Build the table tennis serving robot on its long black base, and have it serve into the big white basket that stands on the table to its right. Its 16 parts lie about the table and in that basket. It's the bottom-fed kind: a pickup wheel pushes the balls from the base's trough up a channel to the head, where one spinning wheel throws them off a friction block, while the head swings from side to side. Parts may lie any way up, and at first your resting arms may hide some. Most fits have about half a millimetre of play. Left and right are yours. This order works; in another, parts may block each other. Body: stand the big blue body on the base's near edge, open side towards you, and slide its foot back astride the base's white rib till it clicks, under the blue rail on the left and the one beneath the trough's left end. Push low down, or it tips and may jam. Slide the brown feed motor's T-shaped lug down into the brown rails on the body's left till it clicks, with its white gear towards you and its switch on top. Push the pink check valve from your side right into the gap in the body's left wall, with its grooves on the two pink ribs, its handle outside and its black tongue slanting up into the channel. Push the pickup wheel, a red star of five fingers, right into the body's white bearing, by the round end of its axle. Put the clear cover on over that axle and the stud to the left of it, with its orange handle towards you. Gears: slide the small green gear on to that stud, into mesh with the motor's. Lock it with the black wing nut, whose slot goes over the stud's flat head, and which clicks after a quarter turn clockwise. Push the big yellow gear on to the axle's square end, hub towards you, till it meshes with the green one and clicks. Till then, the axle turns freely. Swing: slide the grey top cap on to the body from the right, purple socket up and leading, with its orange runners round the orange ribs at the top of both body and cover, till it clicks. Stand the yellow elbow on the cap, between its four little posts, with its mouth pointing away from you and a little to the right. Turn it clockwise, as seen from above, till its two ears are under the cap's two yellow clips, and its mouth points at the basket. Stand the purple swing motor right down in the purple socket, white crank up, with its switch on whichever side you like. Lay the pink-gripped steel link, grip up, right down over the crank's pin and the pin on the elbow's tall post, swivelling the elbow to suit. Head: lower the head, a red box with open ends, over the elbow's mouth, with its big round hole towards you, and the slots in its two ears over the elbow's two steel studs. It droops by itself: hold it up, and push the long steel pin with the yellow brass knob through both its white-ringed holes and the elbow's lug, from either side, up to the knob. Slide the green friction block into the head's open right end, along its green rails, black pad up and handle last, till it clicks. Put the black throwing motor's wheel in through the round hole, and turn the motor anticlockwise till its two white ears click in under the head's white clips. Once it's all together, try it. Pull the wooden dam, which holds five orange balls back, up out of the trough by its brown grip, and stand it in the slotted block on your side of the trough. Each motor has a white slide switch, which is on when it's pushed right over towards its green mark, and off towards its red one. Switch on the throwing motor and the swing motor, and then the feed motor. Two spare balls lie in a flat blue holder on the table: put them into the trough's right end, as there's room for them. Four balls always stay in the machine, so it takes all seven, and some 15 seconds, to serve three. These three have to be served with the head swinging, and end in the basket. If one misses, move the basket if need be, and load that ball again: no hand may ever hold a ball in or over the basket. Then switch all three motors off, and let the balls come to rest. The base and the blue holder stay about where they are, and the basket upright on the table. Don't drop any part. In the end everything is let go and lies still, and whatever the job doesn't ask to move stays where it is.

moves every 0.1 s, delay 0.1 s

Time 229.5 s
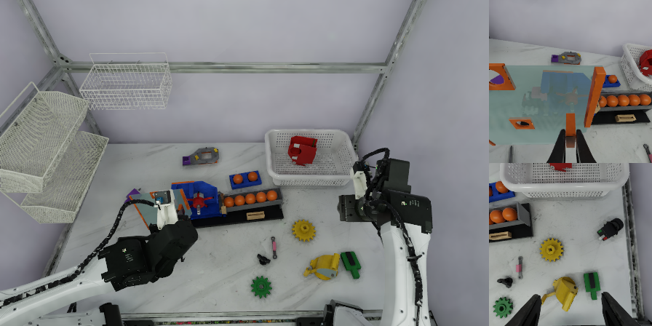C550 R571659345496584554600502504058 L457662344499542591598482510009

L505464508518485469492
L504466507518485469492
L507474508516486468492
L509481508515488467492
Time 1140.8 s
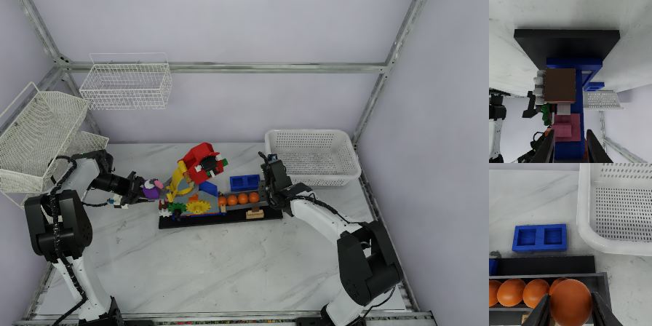C550 R520692386490571570599502512039 L424696376578562509490499599029

L509509495500501489500
L509511494499501489500
L508509496499501489500
L507506496499501492500
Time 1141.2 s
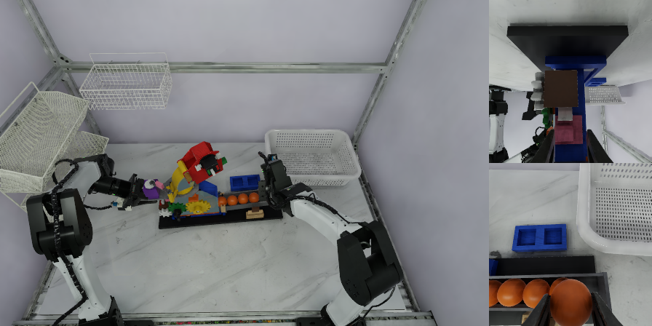C550 R520692386490571570599502512039 L426698375582557509490499600029

L506504496499500494500
L505502496499500495500
L504502495498500496500
L504501496498500496500
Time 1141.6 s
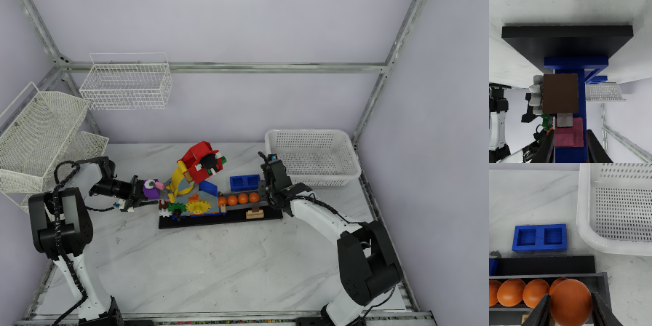C550 R520692386490571570599502512039 L426699375584554509491498600029

L504501495498500497500
L504501495498500497500
L503502495498500497500
L504502495498500497500
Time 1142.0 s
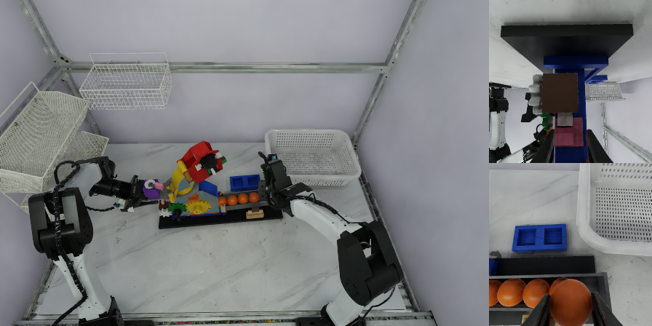C550 R520692386490571570599502512039 L426699375584554509491498600029

L504501495498500497500
L504502495498500497500
L504502495498500497500
L504502495498500497500
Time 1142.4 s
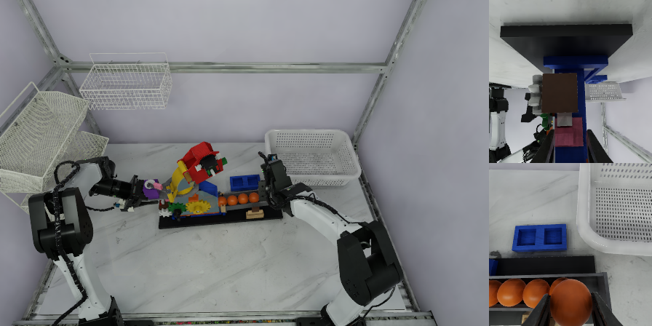C550 R520692386490571570599502512039 L426699375584554509491498600029

L504502495498500497500
L504502495497500497500
L503501496498500497500
L503500496498500497500
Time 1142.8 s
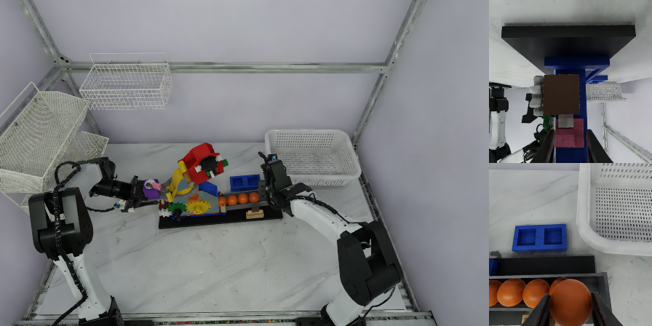C550 R520692386490571570599502512039 L427699375584553509491498600029

L503500496498500497500
L503500496
L502501496
L502501496
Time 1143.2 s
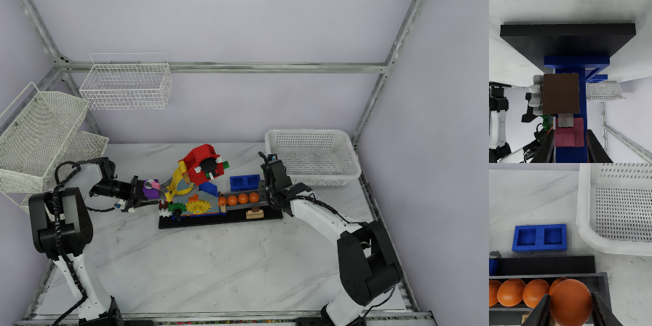C550 R520692386490571570599502512039 L427699375585553509491498600029

L502501496
L502502496
L502502496
L502502496
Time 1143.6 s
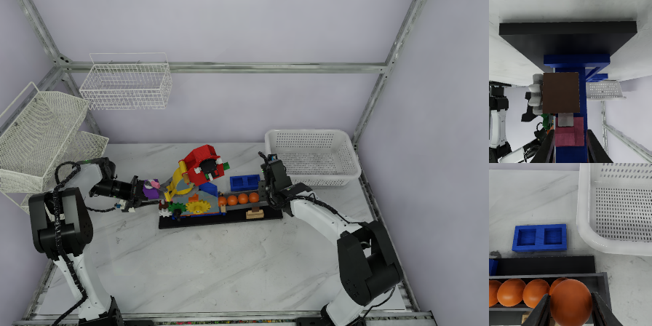C550 R520692386490571570599502512039 L427699375585552509491498600029

L501501497
L501501497
L501501497
L501501498
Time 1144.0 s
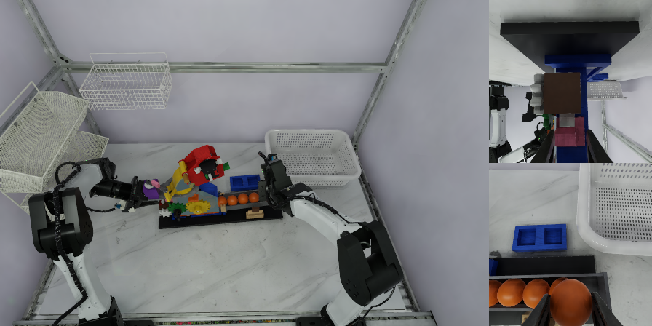C550 R520692386490571570599502512039 L427699375585552509491498600029

L501501498
L501501498
L501501498
L501501498
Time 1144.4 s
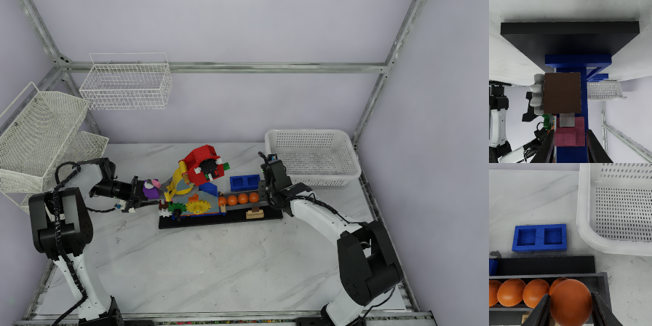C550 R520692386490571570599502512039 L427699374585552509491499600029

L501501498
hold
hold
hold
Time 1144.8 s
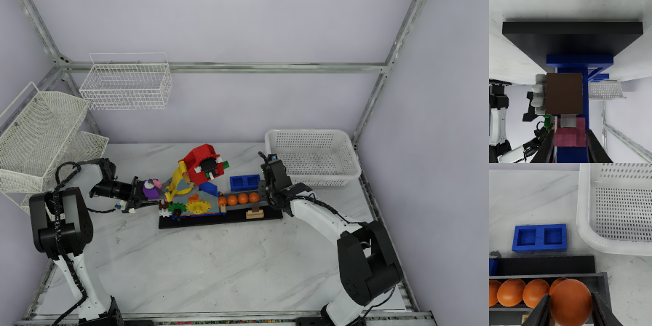C550 R520692386490571570599502512039 L427699374586551508491500600029

hold
hold
hold
hold
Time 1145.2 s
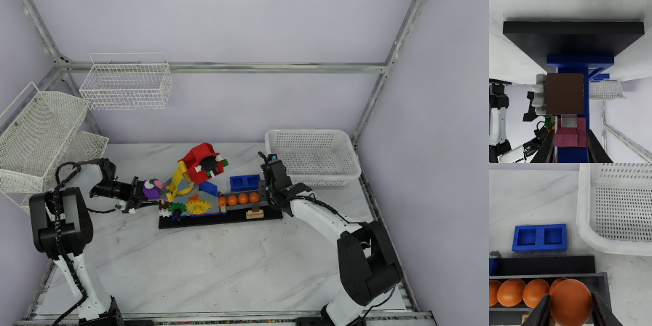C550 R520692386490571570599502512039 L427699374586551508491500600029

hold
hold
hold
hold
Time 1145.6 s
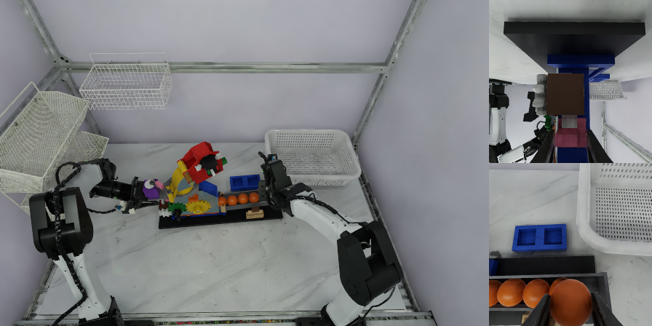C550 R520692386490571570599502512039 L427699374586551508491500600029

hold
hold
hold
hold
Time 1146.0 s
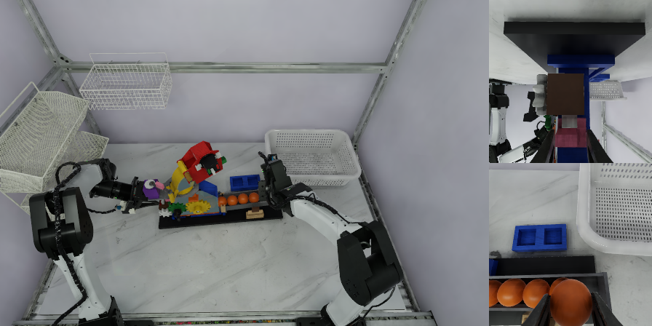C550 R520692386490571570599502512039 L427699374586551508491500600029

hold
hold
hold
hold
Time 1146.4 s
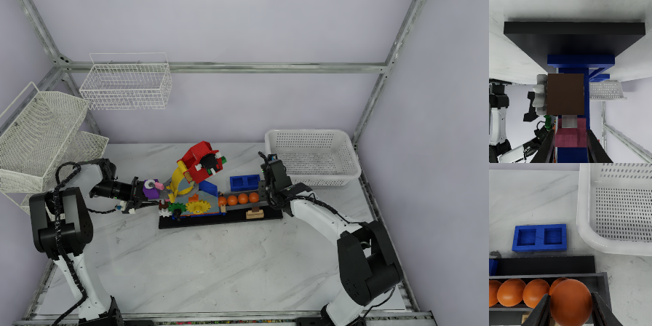C550 R520692386490571570599502512039 L427699374586551508491500600029

hold
hold
hold
hold
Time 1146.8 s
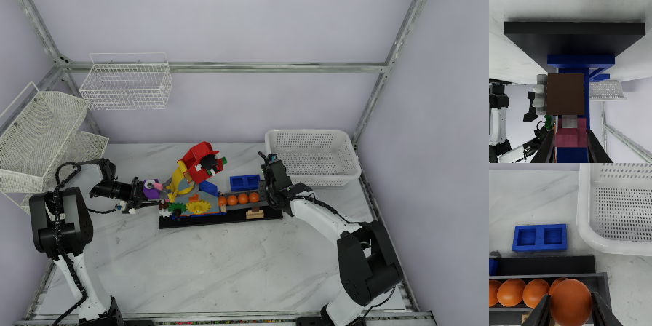C550 R520692386490571570599502512039 L427699374586551508491500600029

hold
hold
hold
hold
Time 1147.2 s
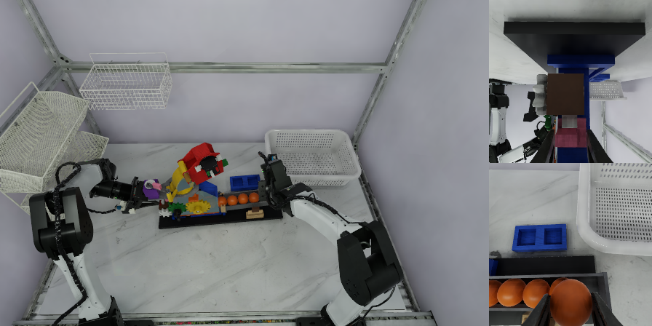C550 R520692386490571570599502512039 L427699374586551508491500600029

hold
hold
hold
hold
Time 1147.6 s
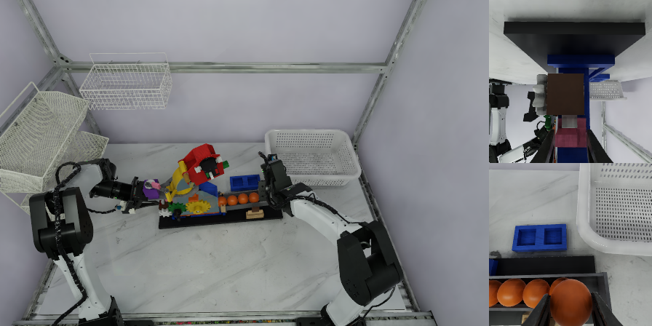C550 R520692386490571570599502512039 L427699374586551508491500600029

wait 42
L502502500
L505504501
L506504501
L506504503
L508503504
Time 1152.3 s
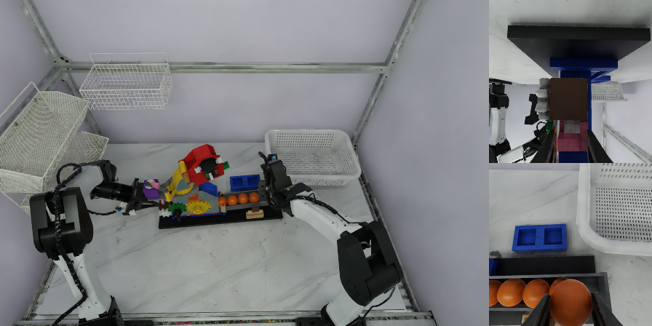C550 R520692386490571570599502512039 L428701373586551508490502599029

L509503504
L507500505
L504498505
L502498504
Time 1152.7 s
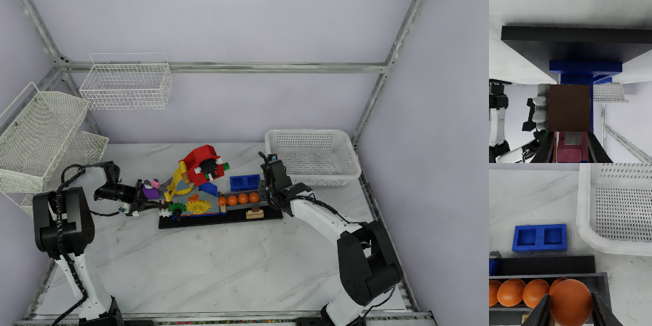C550 R520692386490571570599502512039 L430702374586550508490502599029

L501498503
L501498502
L501498502
L501498502
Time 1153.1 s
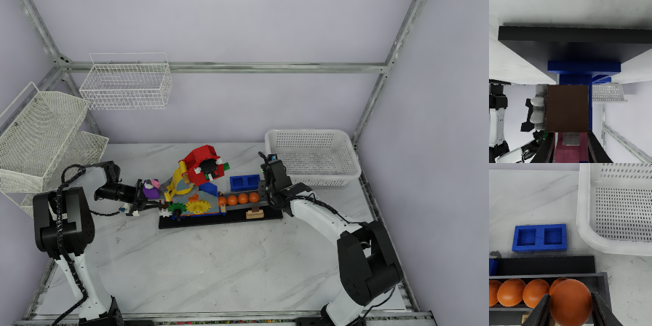C550 R520692386490571570599502512039 L430702374586550508490502599029

L501498502
L501497502
L501498502
L501498502
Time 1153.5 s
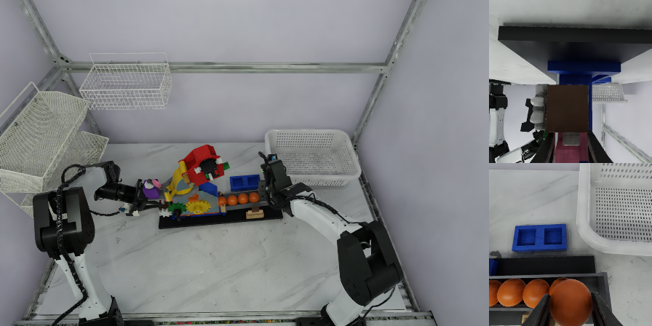C550 R520692386490571570599502512039 L430702374586550508490502599029

L501498502
L501498502
L501498502
L501498502
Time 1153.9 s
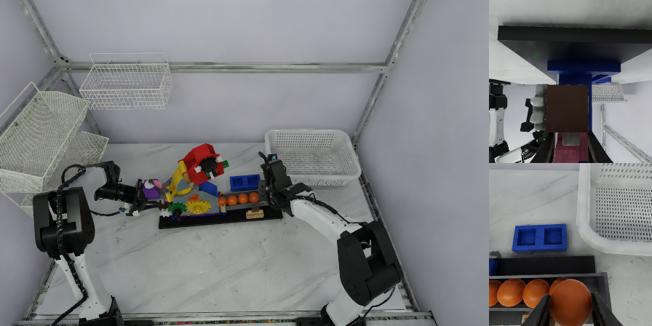C550 R520692386490571570599502512039 L430702374586550508490502599029

L501498501
L500498501
L499498500
L499498500
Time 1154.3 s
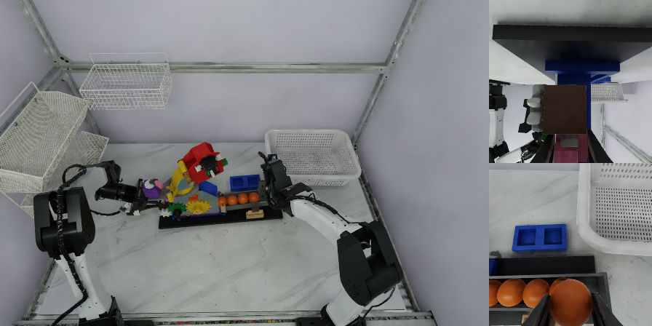C550 R520692386490571570599502512039 L430702374586550508490501599029

L499497500
L499498500
L499498500
L499498500
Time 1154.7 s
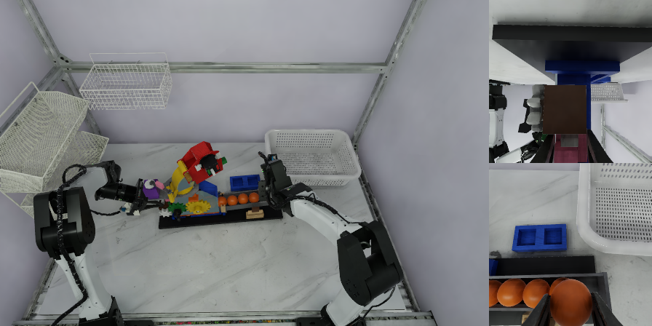C550 R520692386490571570599502512039 L430702374586550508490501599029

L499498500
L499498500
L499498500
L499498500
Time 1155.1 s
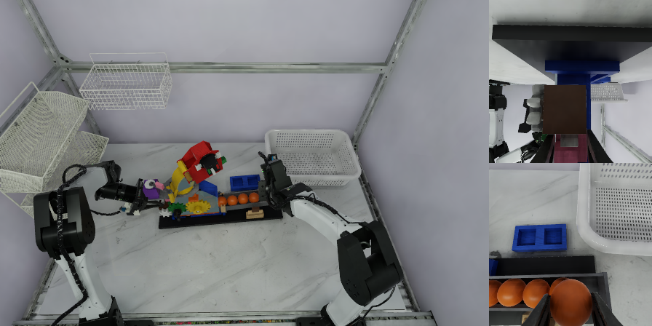C550 R520692386490571570599502512039 L430702374586550508490501599029

L500498500
hold
hold
hold
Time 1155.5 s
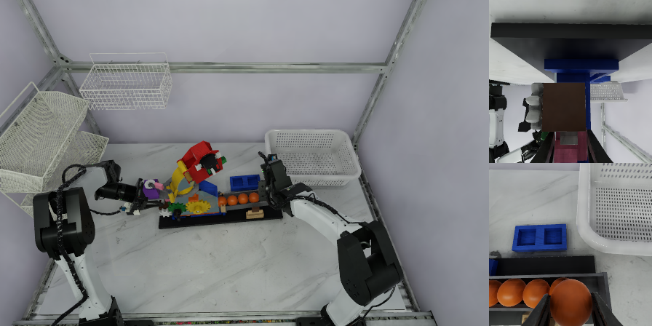C550 R520692386490571570599502512039 L430702375586550509490500599029

L499500499500500501483
L499500499500500501483
L499500499500500501490
hold
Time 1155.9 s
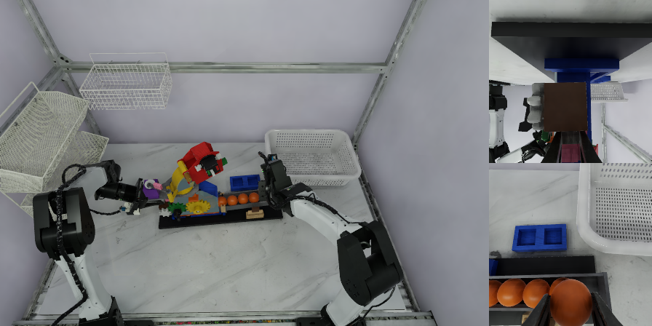C550 R520692386490571570599502512039 L430701374586551509490500599016

hold
hold
L499500500500500501506
hold
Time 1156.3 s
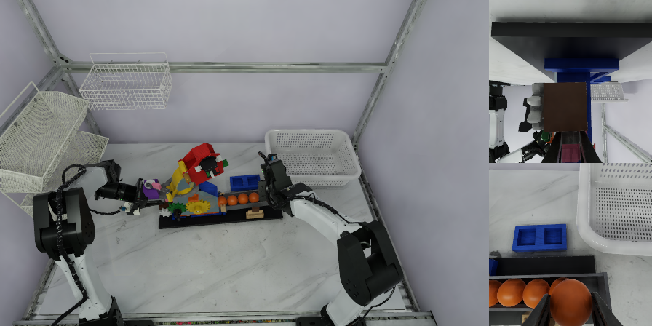C550 R520692386490571570599502512039 L430701374586551509490500600016

hold
hold
hold
L502500500
